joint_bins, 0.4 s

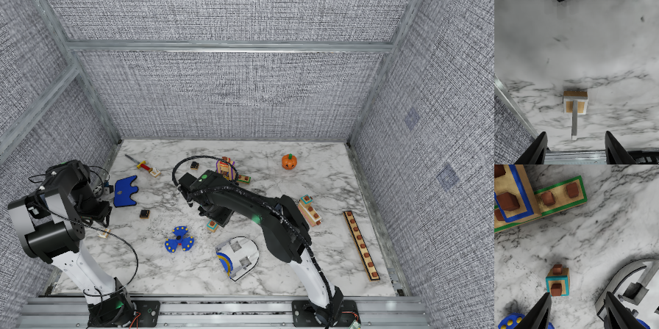R joints 55 126 113 -76 13 88, 282 26 88, 18 -12 -98, -55 -83 0, 53. L joints 27 108 81 -72 -6 34, 267 460 67, -20 3 -98, -13 -99 0, 56. Camera -128 -60 869, 64 -1 -77, 0 -100 1

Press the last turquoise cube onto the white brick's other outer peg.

133 139 138 129 127 129 146 128 128 128 128 128 128 153
